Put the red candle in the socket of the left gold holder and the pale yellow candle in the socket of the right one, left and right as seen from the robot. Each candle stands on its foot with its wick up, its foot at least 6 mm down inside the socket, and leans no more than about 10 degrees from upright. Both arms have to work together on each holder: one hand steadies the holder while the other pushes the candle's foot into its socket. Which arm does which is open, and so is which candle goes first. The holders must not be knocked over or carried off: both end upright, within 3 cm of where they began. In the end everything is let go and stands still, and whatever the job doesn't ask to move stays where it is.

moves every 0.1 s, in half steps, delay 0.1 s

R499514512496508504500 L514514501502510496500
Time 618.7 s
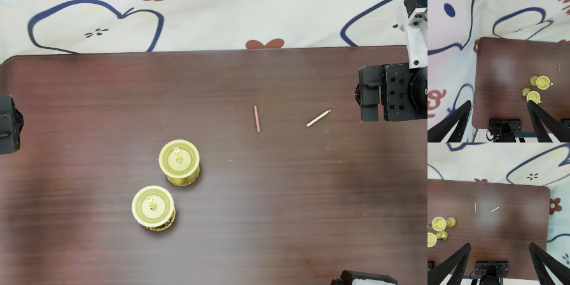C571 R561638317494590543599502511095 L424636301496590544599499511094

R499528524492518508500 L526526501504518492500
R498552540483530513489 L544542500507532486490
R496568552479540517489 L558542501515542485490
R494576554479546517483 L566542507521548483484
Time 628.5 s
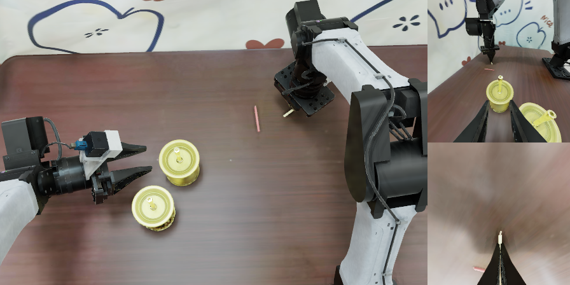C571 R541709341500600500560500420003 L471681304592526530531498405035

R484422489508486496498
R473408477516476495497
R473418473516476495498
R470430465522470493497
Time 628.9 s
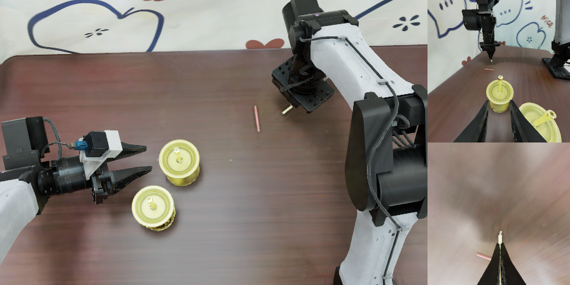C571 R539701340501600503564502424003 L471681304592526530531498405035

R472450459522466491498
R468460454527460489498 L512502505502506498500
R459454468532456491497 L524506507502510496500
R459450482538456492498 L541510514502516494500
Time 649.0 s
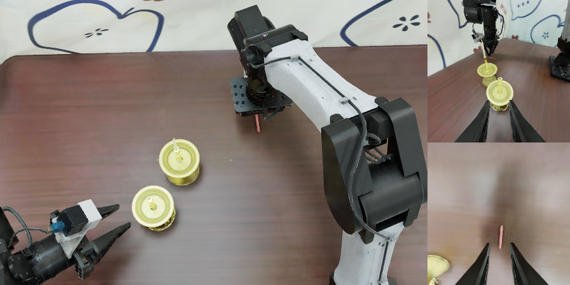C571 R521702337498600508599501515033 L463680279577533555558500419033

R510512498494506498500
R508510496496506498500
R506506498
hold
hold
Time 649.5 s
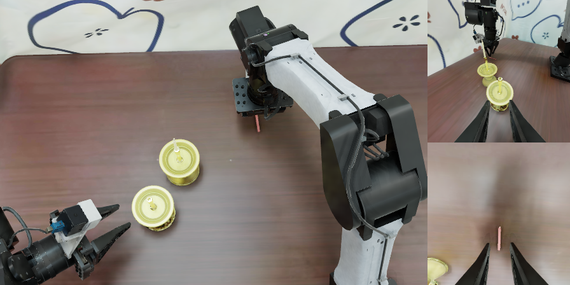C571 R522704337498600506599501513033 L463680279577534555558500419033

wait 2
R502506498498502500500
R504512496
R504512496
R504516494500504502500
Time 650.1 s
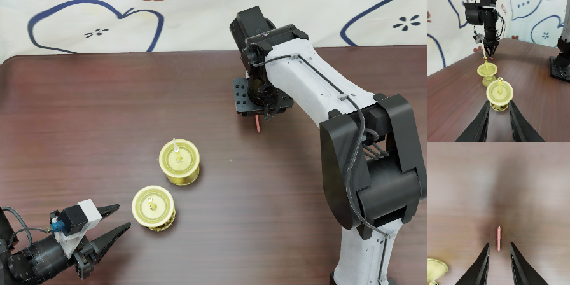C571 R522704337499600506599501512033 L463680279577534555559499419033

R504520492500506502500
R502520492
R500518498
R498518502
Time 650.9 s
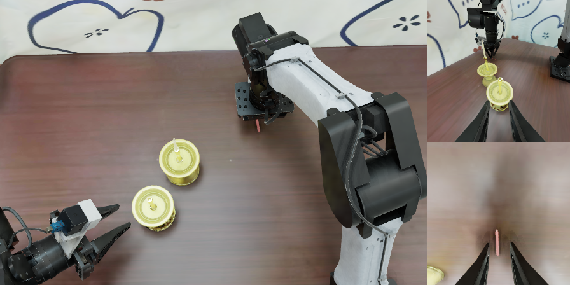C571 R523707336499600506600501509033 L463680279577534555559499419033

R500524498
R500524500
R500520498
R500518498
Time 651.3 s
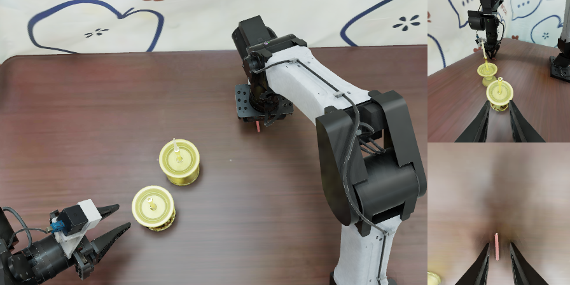C571 R523709336499600505600501509033 L463680279577533555559499419033

R500500500
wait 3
R498500502502500500466
R498500502502500500466
R500500502502500500485
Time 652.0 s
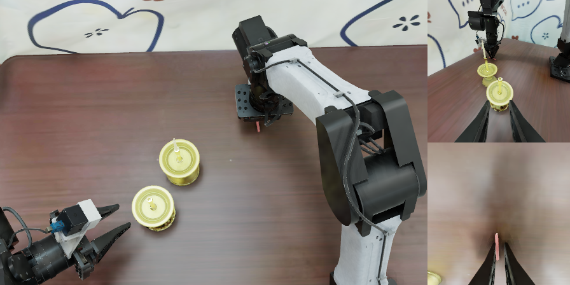C571 R523709336498600505600501509009 L463680279577533555558499419033

hold
hold
hold
hold
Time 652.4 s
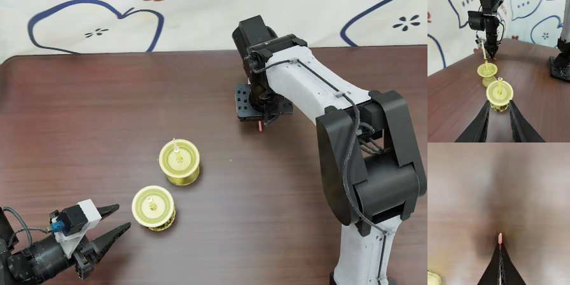C571 R523709336498600506600501509003 L463680279577533555558499419033

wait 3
R498472496
R498444496
R487422481508492498498 L506504506502504498500
R473404471518486497498 L514510511504510496500
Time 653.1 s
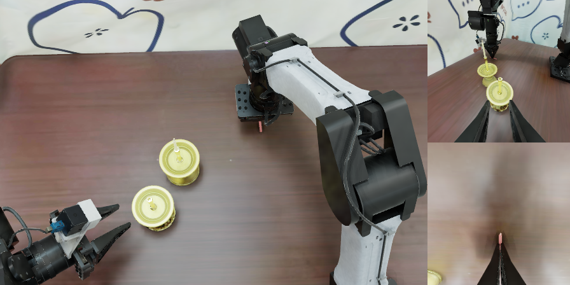C571 R523708336498600505600501508003 L463680279577533555559499419033

R470402465524484497498 L515512513504512494500
R462418446528480495498 L525512521506518492500
R465440438530478493498 L531514527508522490500
R476462453526484493498 L527508525510520492500
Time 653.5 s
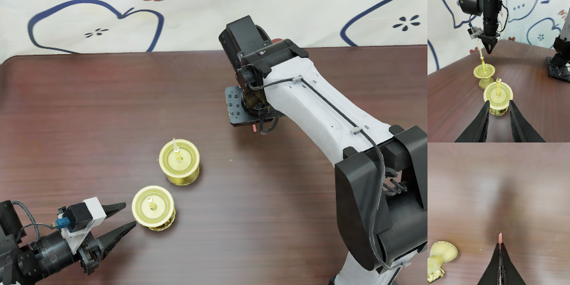C571 R518696329498599515598499518003 L466683281581530550553497415033

R467458466534484498498 L527504531512520491500
R459450476542482502498 L531500533514522491500
R451442468548478504498 L533500530514522491500
R442432465552476508498 L529496525514518493500
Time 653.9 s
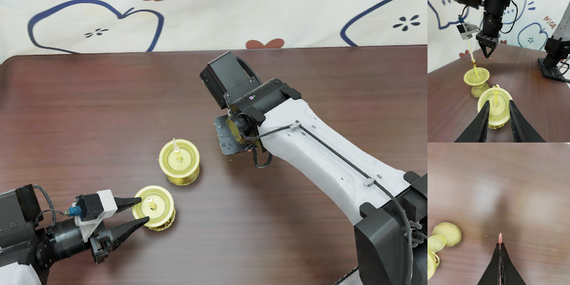C571 R513692319498596527596494529003 L471686283589524540542494409033

R439428471553478512498 L515490521516510495500
R441430473553480514498 L509490514512506499500
R441428473553482518498 L504492510508502500493
R441426471551484522498 L504496506504502500493
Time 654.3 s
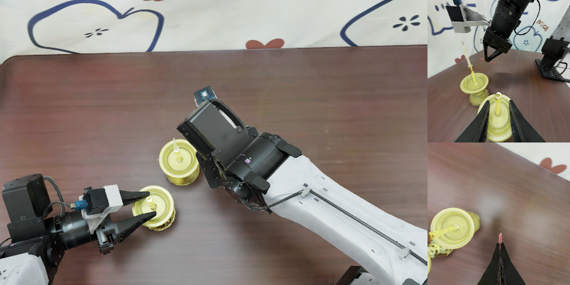C571 R504685310488588545590491542003 L473685286591520536537497407032

R457438488539492518498 L504498504504502500495
R457436488539492522498 L504500502502502500495
R453434480539492526498 L504502500502502500495
R463444482533494522498
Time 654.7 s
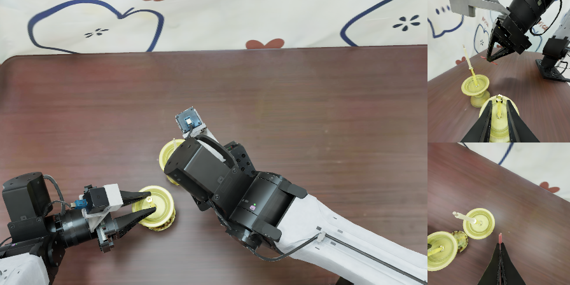C571 R497679304477578558586489549003 L474685286591519536537499407024

R451434476533492528498 L500502500500500500495
R447430476535492532498
R457440480531494529498
R447436474529492533498 L500500500500500500494
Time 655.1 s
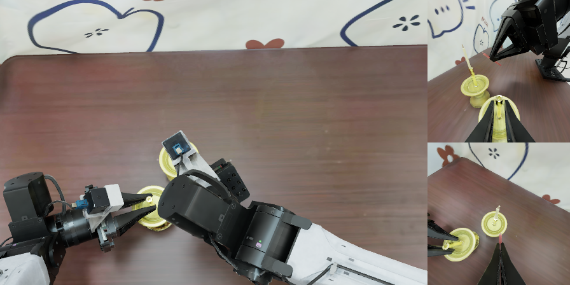C571 R491674298465568564583490555003 L474685286591519536537499407018

R445434479526496535498 L500500500500500500494
R443436477526496535498
R455444484521498529498
R462458496517502527498 L500500500500500500493
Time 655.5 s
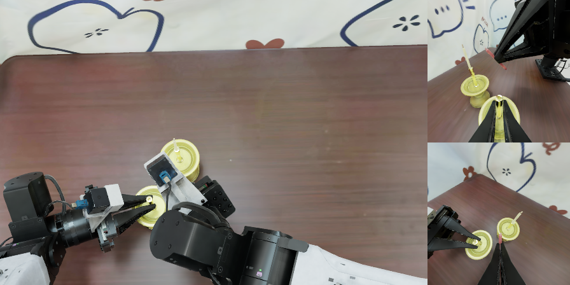C571 R483670292454558568579493560003 L474685286591519536537499407013

R464470502513504523498 L500500500500500500493
R462482500511502521498
R464486498509502518498
R468484499509502516498
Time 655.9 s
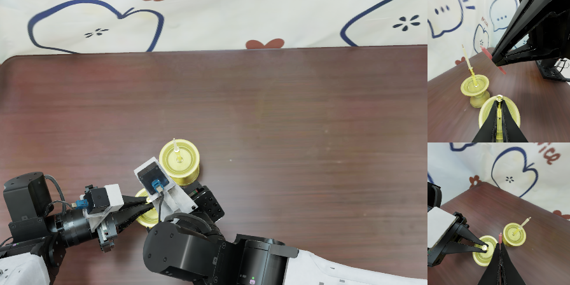C571 R479669291450552569579495561003 L474685286591519536537499407008

R470480499509502516498
R472480501509502516498
R474484501507502516498
R474484499507502514498
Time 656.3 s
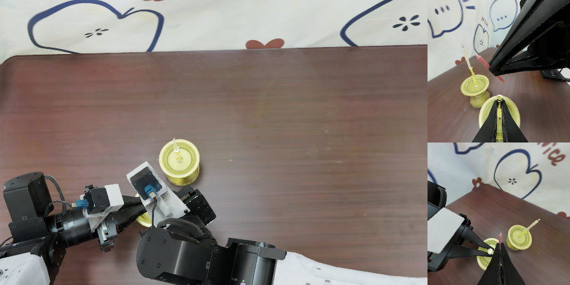C571 R476670291448550570579496561003 L474685286591519536537499407008

R480482499507502514498
R484480499505502512498
R490478502505504512498
R490478504506504510498
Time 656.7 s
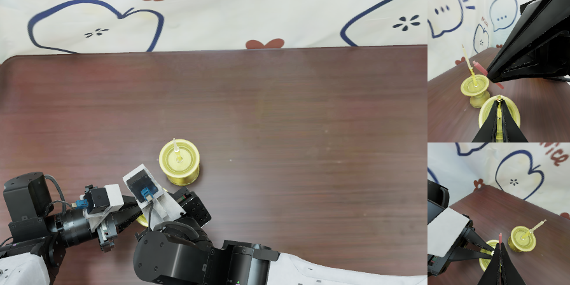C571 R474671290447548570579497561003 L474685286591519536537499407008

R490478502506504510498
R490480502504502510498
R492480502504502508498
R494484502502502506498
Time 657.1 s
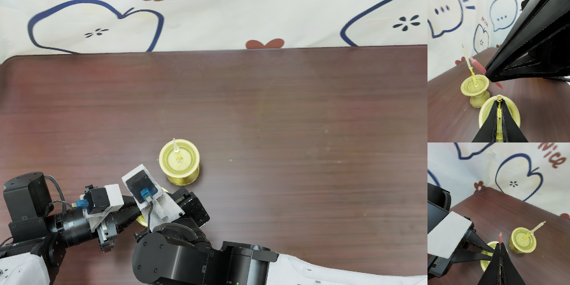C571 R473670290447546571579498561003 L474685286591519536537499407008

R496490502
R498492500
R498492500
R498494500
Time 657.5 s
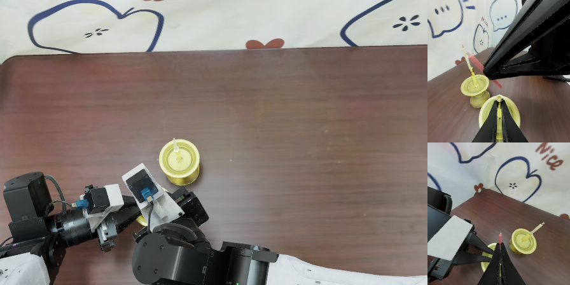C571 R473669291447545572580499560003 L474685286591519536537499407008

R498494500
R498494500
R498494500
hold
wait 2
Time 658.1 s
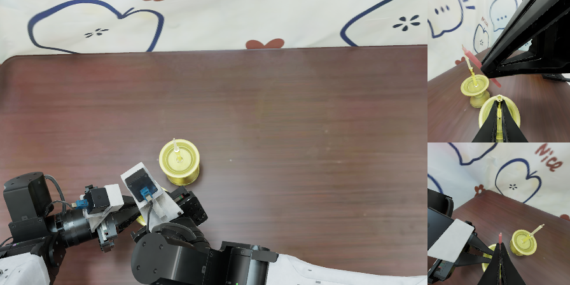C571 R473668291446544572580499560003 L474685286591519536537499407008

hold
R496504498
R492508494
R492508494
R492512496
R494512498
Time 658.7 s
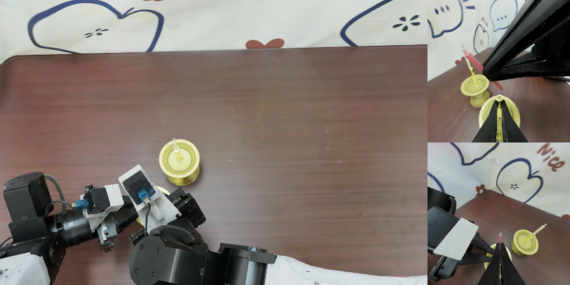C571 R472668290446544571580500561003 L474685286591519536537499407008

R496508500
R496506500
R498502502
R498502502
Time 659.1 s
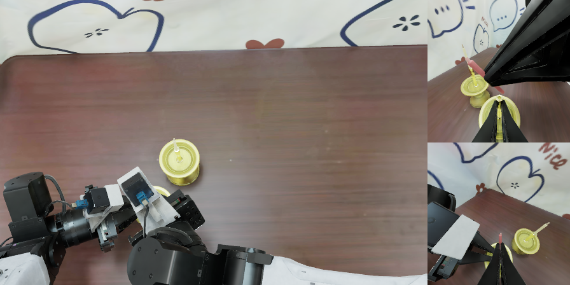C571 R471669289446545571580499561003 L474685286591519536537499407008

R498502502
R498502502
R498502502
hold
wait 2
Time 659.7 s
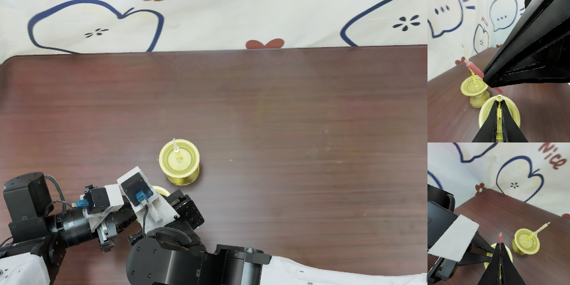C571 R471669290447545572580499560003 L474685286591519536537499407008

hold
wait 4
R500504500
R498506500
R500510500
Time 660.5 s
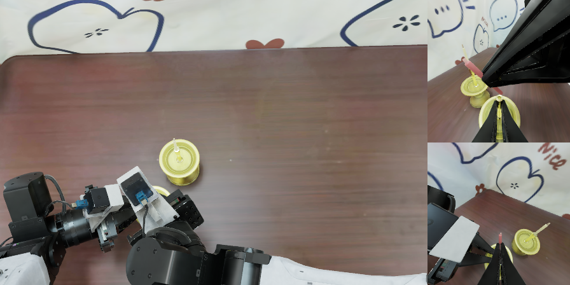C571 R471669290446544572580499560003 L474685286591519536537499407008

R500512500
R502510500
R504510500
R506512498
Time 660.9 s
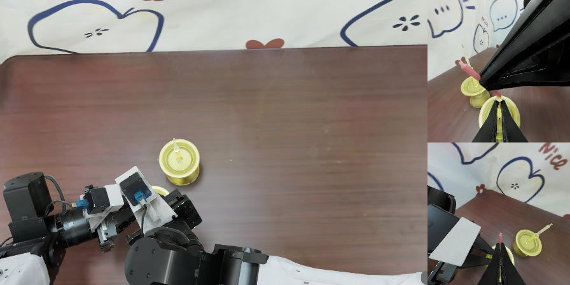C571 R470669290446544572580500560003 L474685286591519536537499407008

R506512498
R506512498
R506510498
R504508500
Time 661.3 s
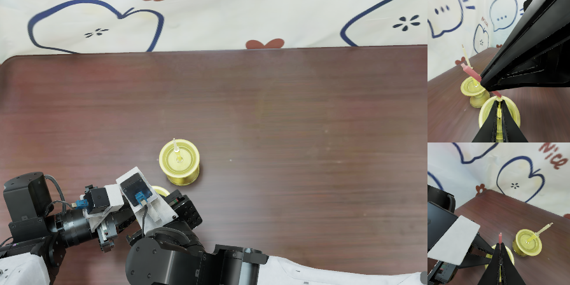C571 R471670290446544572580500560003 L474685286591519536537499407008

R502504500
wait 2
R500502500
hold
R500504500
R500506500
R500506500
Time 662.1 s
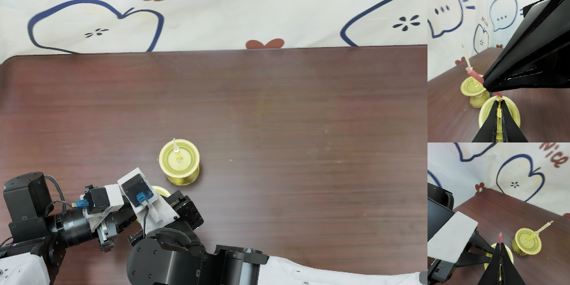C571 R471671290446544572580499560003 L474685286591519536537499407008

R500506500
R498506500
R498506500
R500508500
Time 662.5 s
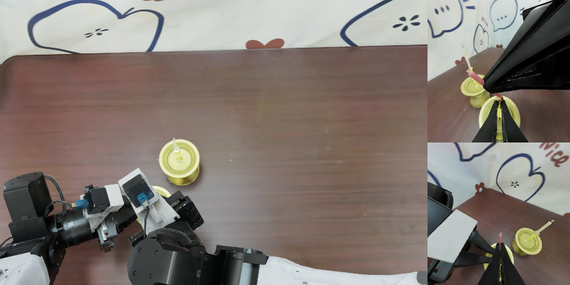C571 R471672290446544572580500560003 L474685286591519536537499407008

R500510500
R502508498
R502508498
R502508498
